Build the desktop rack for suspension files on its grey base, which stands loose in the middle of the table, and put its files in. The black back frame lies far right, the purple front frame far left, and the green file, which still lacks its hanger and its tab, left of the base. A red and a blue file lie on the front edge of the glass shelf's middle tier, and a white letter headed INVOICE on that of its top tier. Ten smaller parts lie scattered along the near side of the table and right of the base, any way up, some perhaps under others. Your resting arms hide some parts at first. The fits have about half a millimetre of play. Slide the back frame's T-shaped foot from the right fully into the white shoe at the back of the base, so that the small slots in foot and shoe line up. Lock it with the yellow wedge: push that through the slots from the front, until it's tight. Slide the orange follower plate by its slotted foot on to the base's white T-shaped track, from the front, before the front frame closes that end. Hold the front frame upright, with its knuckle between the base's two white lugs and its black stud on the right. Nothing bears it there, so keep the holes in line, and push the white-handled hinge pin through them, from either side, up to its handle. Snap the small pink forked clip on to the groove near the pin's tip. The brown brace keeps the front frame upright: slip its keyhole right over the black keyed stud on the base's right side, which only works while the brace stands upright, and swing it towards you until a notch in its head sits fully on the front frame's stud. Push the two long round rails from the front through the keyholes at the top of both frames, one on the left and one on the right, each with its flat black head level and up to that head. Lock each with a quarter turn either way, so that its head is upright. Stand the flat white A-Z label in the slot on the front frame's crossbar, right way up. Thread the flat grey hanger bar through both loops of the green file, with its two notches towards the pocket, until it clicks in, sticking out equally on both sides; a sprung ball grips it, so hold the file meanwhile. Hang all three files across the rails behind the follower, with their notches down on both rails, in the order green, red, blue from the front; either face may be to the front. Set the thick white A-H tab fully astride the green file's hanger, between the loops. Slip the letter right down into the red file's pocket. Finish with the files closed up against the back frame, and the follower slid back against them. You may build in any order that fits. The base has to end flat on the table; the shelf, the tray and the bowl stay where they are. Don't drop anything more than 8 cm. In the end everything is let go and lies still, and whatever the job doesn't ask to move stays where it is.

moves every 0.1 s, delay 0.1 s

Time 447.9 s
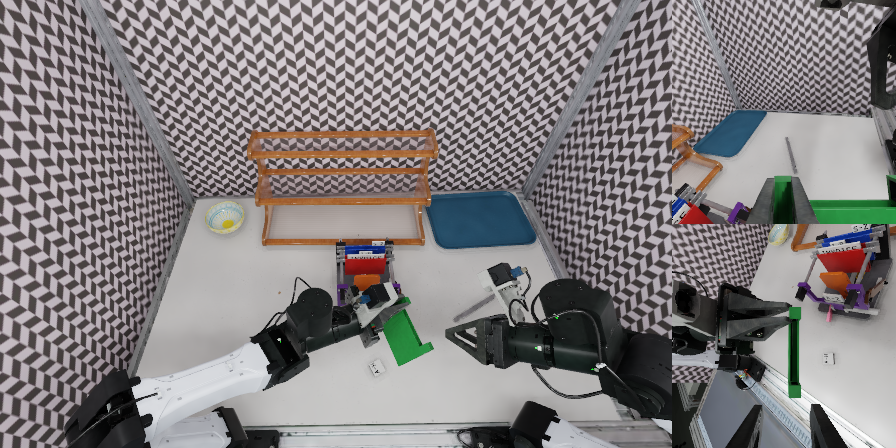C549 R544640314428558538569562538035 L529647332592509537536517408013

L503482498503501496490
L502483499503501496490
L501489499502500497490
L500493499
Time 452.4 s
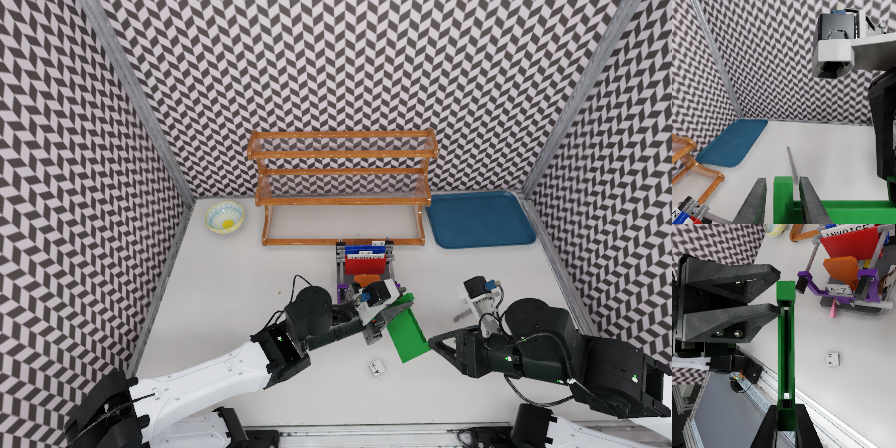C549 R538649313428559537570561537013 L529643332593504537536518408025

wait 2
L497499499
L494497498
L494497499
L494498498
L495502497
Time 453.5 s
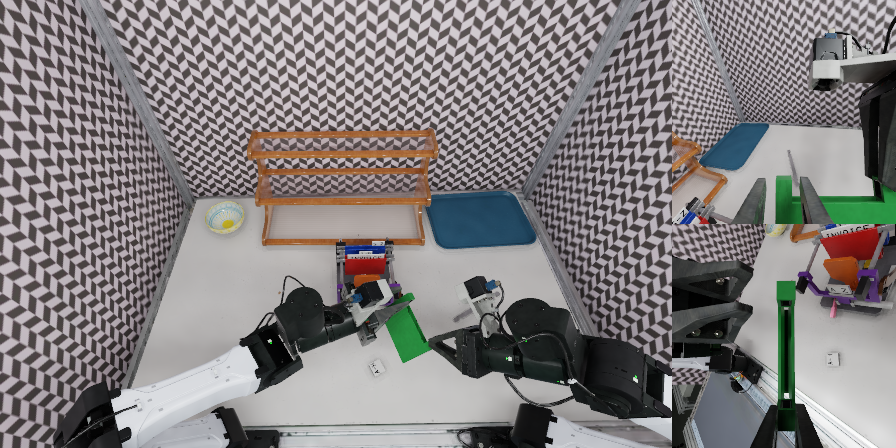C549 R538649313428559537570561537013 L526638330593502537536518409026

L496503499
L498505501
L499506501
L499506502
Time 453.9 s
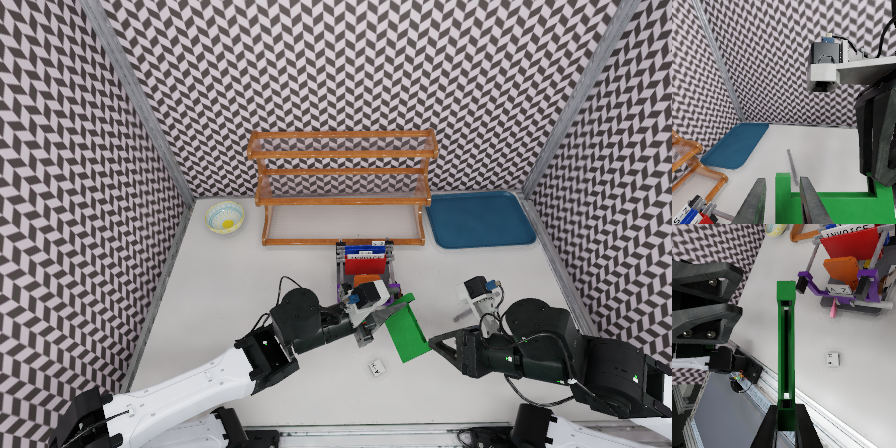C549 R538649313428559537570561537013 L525638329593502537536518409026

L499505502
L499505502
L500504501
L500503500
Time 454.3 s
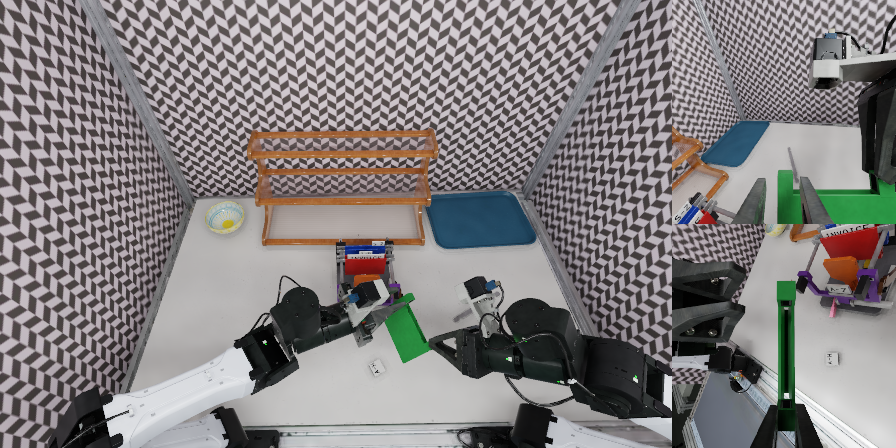C549 R538649313428559537570561537013 L525638330593503537536518409026

L501502499
hold
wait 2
R512503509501505498490
R524506518502510495490
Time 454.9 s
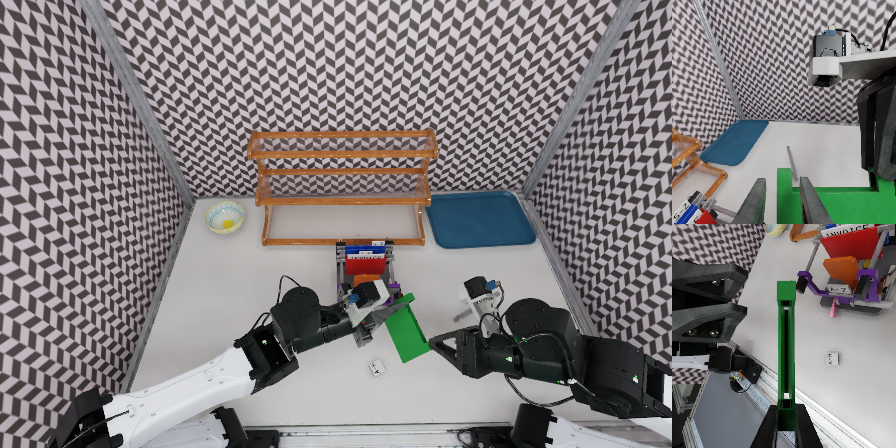C549 R538649313429559538570561537013 L525639330593504537536518408026

R534508524503513493490
R525507516502508494490
R524508514501507493490 L512507507497499504500
R526509515501507493490 L524513515494497508500
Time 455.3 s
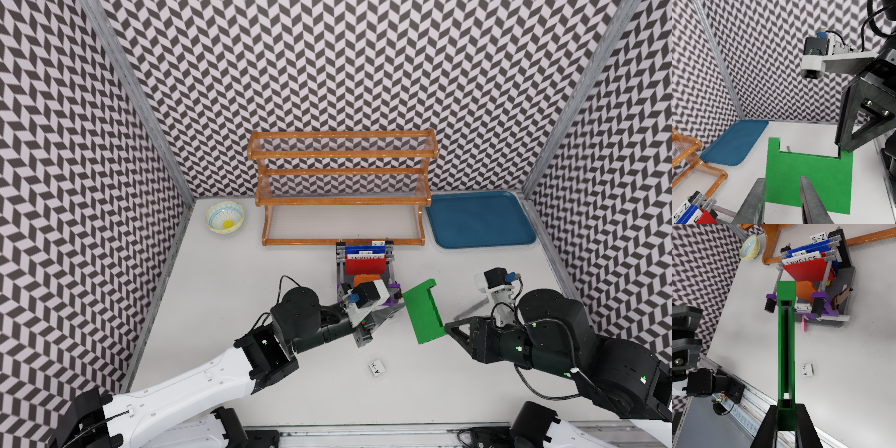C549 R547650321438561549578556528013 L525639330593504537536518408026

R530509519501509493490 L531518521492496511500
R532508521501510492490 L531525521491495513500
R531508519501509492490 L528528522490494514500
R529507519501508492490 L526529521490494514500
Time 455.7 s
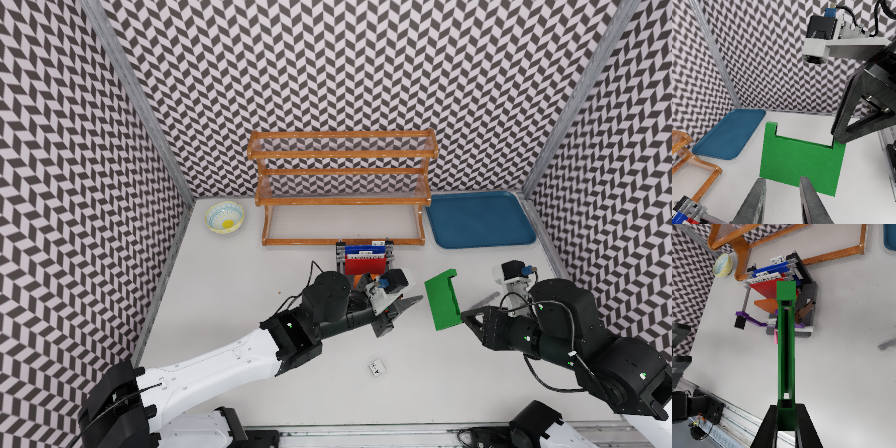C549 R558653328451565558585550517013 L535643336591516537535515408026

R529507522501508492490 L525531519490494514500
R529507524501508492490 L524534517489494514500
R531506526501509492490 L524536516489494515500
R521503519502505495490 L516529512492494512500
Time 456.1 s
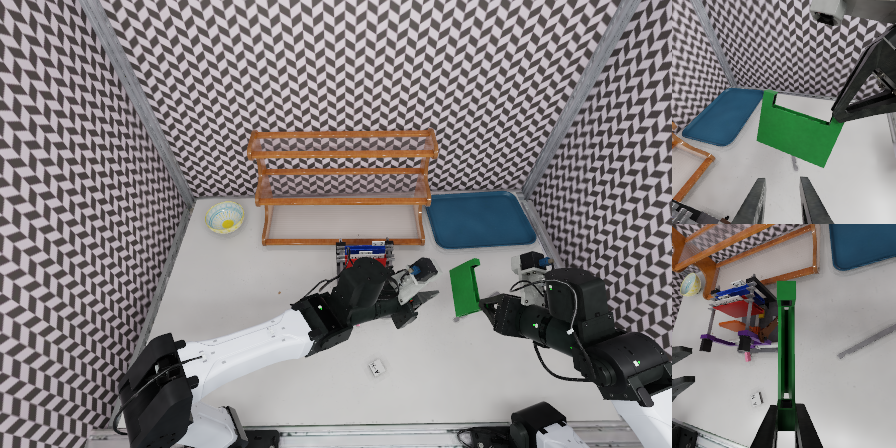C549 R569655335465568565591542504013 L545651342587531538537512408026

R521501521502505495490 L514530511492494511500
R524501524503506495490 L515533511492494512500
R530502529503509494490 L521536513491494513500
R523500525503507495490 L516533510492495511500
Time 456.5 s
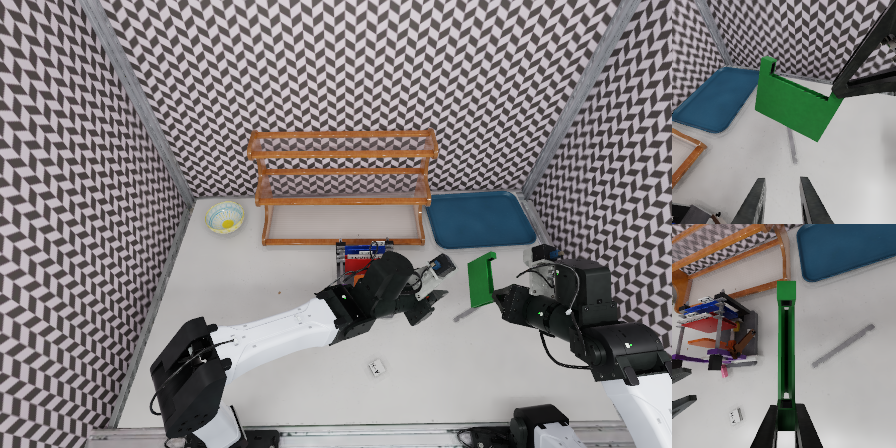C549 R578657341477570567593536495013 L552658345582543539539509408026

R524501524503507495490 L513535508492495511500
R529502526502508494490 L513536508492495511500
R536504529502511493490 L518539509491494512500
R528502524502509494490 L513535506493495511500
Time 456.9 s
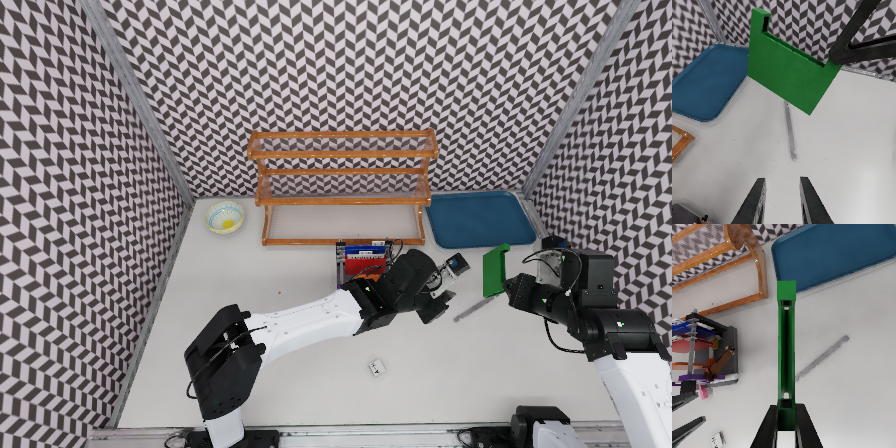C549 R586660348486572568594532486013 L558667348576553538541506409026

R528503524501509494490 L511538505493495511500
R532504524501510494490 L511539505493495512500
R540506527500512493490 L516542507492494512500
R532503523501510494490 L511538504493495511500
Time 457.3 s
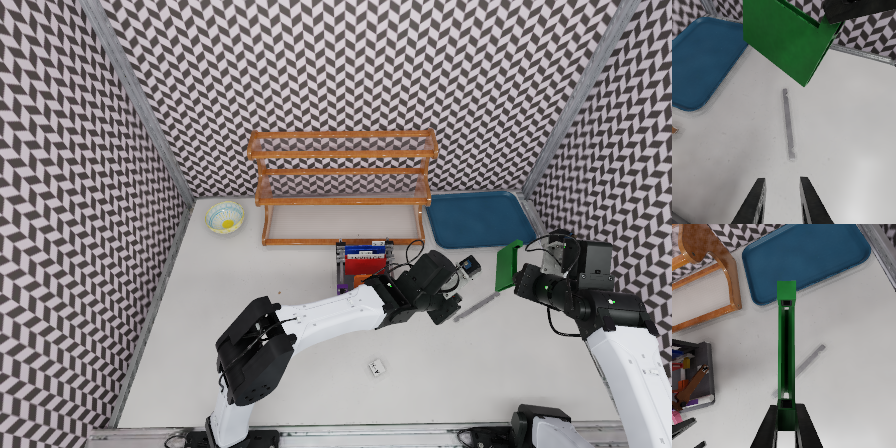C549 R597665355498576565593525473013 L565677351569563536543504410026

R530505520499509495490 L508542502493495511500
R531508517497510495490 L508544502493495512500
R535512517495511495490 L512544504493495511500
R528507514496509496490 L508538502494496510500
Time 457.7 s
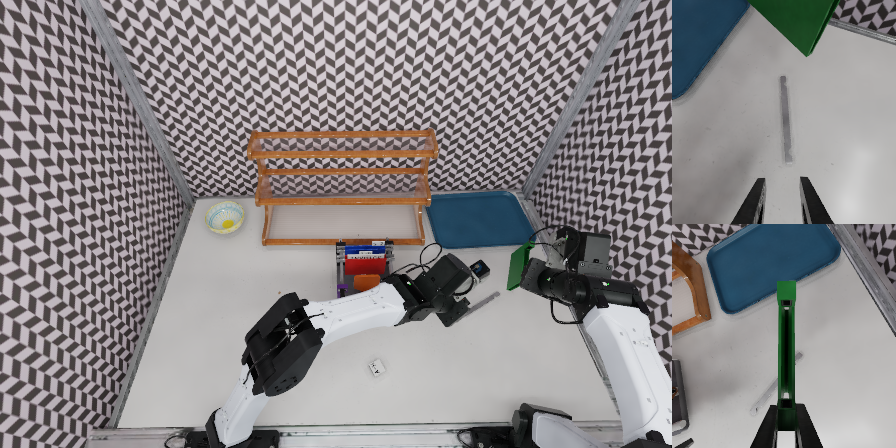C549 R604671359506580560591520465013 L569686352563570533545502411026

R517496511500505496490 L503537500494496510500
R510488509503503497490 L502531500495496509500
R506487508504502497490 L503528501496496508500
R506488508504502498490 L502528500497497507500
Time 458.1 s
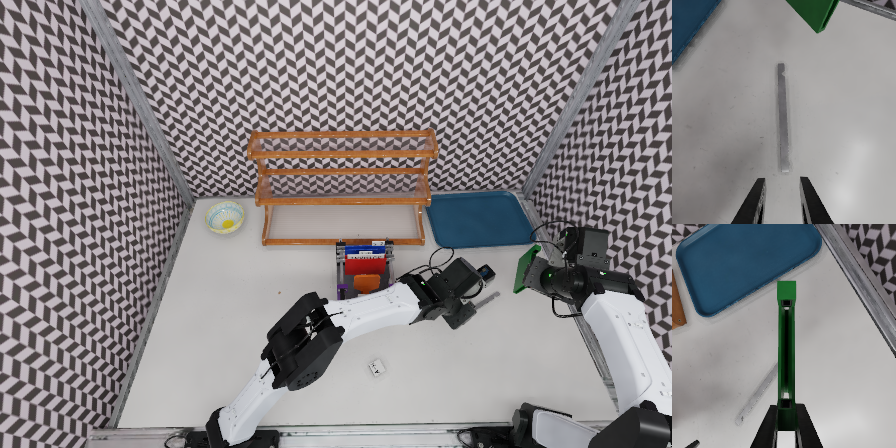C549 R608674360510582556590517459013 L573693353558575531547500412026

R505489507504502498490 L499528499497497507500
R505489507504501498490 L499525499497497507500
R504491506503501499490 L499522500498497506500
R503494505 L500521500498497506500
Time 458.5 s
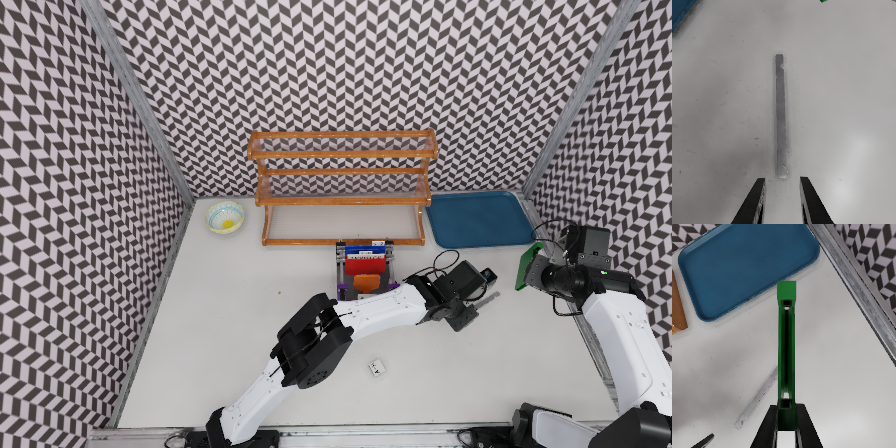C549 R609672361511581558590516459013 L574698353555578530548500412026

R502498502 L499522499498498506500
L499522500498498506500
L497520499498498505500
L496517499499498505500
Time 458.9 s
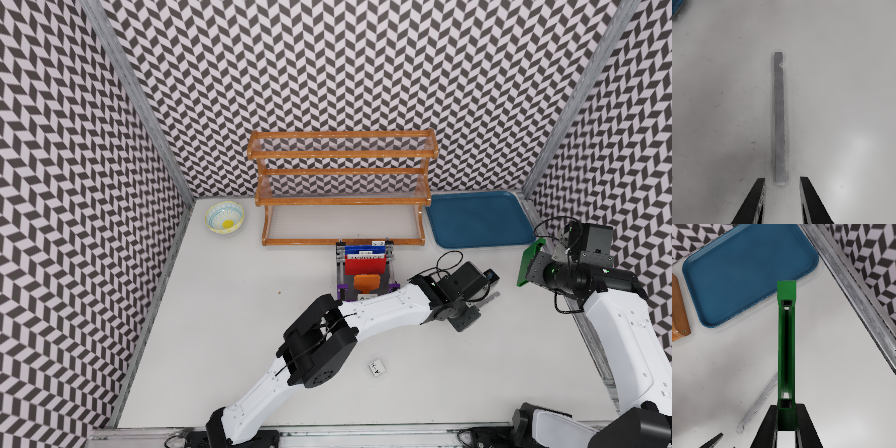C549 R610671362512580559590517459013 L575700353554579529548500412026

L495514499499498504500
L496514499499498504500
L496513499499498504500
L496513499499498504500
